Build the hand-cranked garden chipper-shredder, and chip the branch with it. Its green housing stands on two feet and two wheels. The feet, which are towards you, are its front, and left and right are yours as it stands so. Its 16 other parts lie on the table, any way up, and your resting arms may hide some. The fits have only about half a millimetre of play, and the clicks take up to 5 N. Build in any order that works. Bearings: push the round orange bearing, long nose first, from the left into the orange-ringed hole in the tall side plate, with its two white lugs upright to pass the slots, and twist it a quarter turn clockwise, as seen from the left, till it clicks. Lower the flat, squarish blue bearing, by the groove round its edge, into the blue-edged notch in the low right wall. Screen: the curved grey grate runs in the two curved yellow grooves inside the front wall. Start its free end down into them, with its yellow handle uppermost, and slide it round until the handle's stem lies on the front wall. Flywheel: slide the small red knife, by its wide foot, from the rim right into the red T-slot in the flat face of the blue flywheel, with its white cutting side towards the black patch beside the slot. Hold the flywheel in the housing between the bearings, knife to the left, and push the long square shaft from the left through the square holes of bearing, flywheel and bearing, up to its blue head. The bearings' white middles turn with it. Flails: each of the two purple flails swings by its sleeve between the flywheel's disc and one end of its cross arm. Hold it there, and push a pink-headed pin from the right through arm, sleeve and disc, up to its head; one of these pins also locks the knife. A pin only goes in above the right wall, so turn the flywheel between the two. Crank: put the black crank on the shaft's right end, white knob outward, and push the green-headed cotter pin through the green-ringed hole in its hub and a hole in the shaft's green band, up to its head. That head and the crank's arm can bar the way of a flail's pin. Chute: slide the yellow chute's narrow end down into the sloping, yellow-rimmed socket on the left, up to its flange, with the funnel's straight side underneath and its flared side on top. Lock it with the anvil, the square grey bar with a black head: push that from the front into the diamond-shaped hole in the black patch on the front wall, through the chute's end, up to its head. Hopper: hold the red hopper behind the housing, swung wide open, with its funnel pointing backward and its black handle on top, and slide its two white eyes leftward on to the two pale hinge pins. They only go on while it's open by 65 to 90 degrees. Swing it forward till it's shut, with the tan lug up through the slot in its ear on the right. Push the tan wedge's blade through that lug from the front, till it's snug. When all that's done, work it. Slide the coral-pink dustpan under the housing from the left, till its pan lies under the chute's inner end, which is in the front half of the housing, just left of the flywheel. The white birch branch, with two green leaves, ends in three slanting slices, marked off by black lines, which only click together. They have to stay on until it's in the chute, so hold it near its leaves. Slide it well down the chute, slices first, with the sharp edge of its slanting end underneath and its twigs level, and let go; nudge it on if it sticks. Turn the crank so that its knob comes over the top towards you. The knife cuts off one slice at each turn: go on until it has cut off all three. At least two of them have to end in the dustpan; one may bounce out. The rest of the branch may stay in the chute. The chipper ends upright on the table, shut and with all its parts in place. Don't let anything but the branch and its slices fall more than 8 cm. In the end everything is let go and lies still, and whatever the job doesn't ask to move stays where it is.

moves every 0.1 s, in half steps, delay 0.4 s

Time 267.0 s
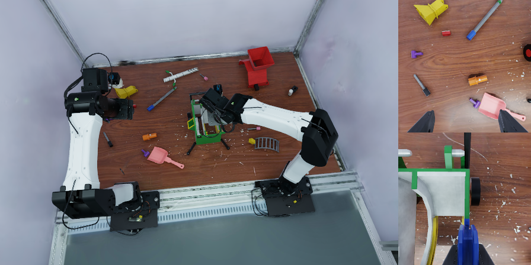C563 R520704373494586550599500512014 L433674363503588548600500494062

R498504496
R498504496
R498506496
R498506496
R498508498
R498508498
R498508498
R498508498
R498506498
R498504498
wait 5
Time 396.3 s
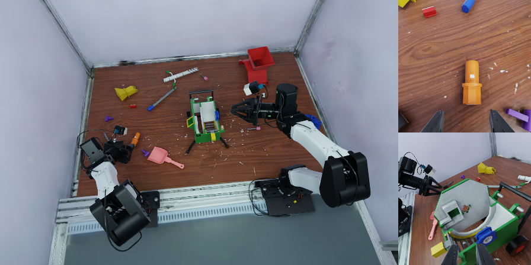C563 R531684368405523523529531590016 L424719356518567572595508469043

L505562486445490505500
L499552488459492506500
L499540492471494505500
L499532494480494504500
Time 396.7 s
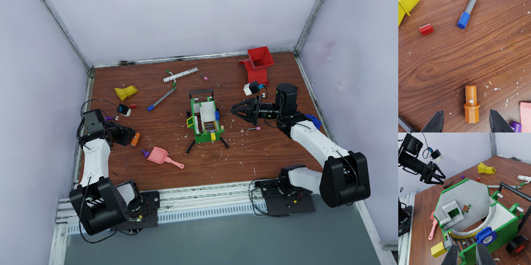C563 R531684368405523523529531590016 L428713364519580556593504464043

L501528494486496503500
L500526496490498501500
L500526498492498501500
L502526502492500501500
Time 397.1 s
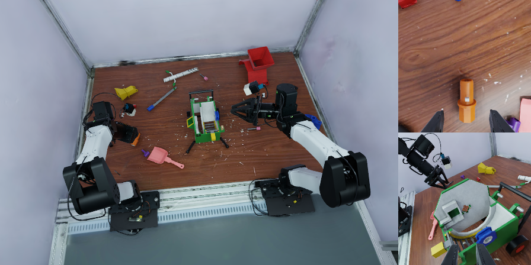C563 R531684368405523523529531590016 L428720364516590541594499466043

L502524502494500501500
L502520498494500501500
L500514498
L500512496
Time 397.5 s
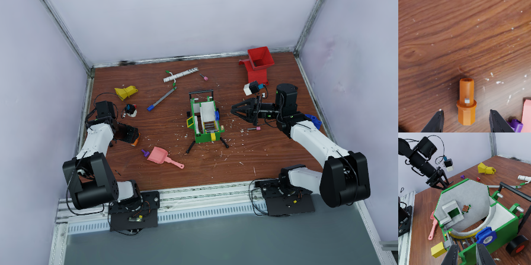C563 R531684368405523523529531590016 L428722364514592537594499467043

L501512494
L501514494
L501512494
L501510494
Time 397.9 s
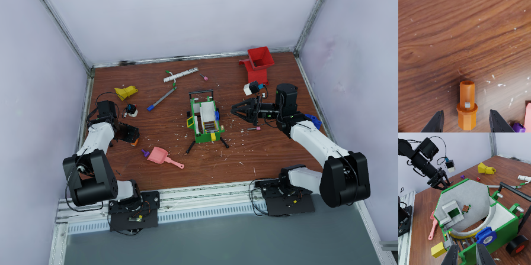C563 R531684368405523523529531590016 L429723365514592537594499467043

L503508494
L503506494
L503506494
L501504494
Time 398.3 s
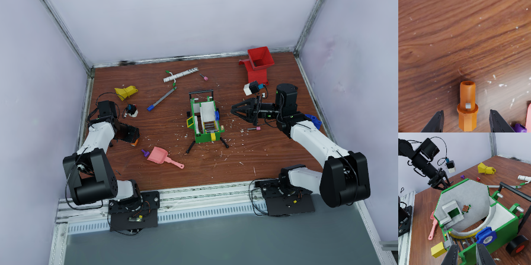C563 R531684368405523523529531590016 L428724364514592536594499467043

L500502498
hold
hold
L502506500501498506500
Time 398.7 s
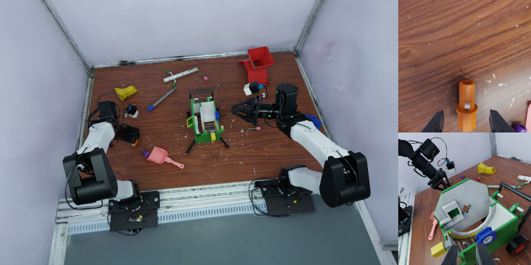C563 R531684368405523523529531590016 L429725364514593535594499467043

L506512503503498512500
L510518505506498523500
L505516512509496531500
L496510518513492533500
L488502523515490532500
L482502522514490523500
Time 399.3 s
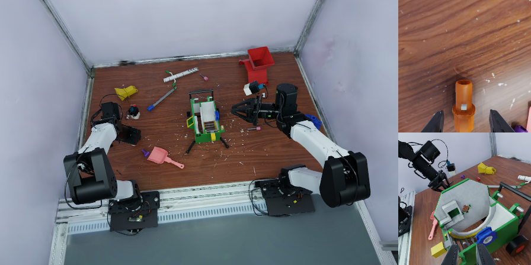C563 R531684368405523523529531590016 L431728363510594533594502466043

L482504522513492515500
L484504523511492511500
L488508519507494507500
L490508517506496505500
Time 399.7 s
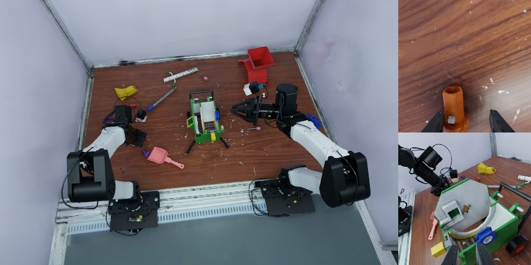C563 R531684368405523523529531590016 L432731363499594535593514466044

L492510517506498503500
L493510515
L493506513
L493500511
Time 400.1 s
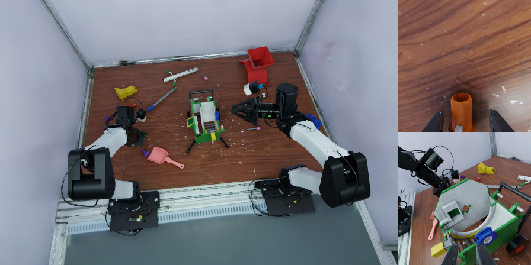C563 R531684368405523523529531590016 L430733366493592538593520469044

L495500508
L496500504
L496500504
L496500502
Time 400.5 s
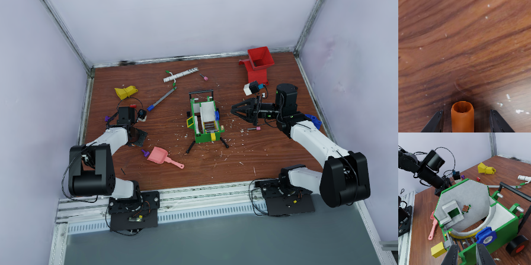C563 R531684368405523523529531590016 L430735367493592539593521469044

L496500502
L496500502
L496500500
hold
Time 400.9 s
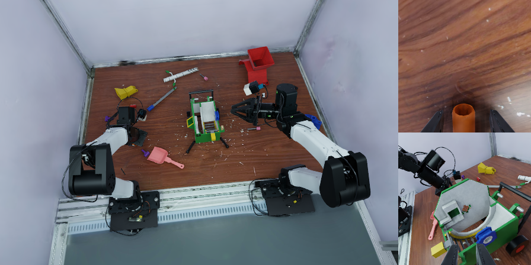C563 R531684368405523523529531590016 L430735367493591540593521469044

L496500500498498502460
L498500500498500500460
L500500500498500500478
L500500498498500500482
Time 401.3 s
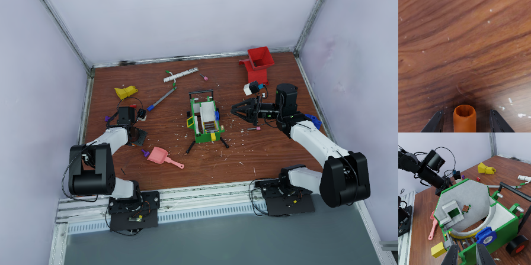C563 R531684368405523523529531590016 L430735368492591540593521470044

L500500498498500500482
L500500498498500500482
hold
hold
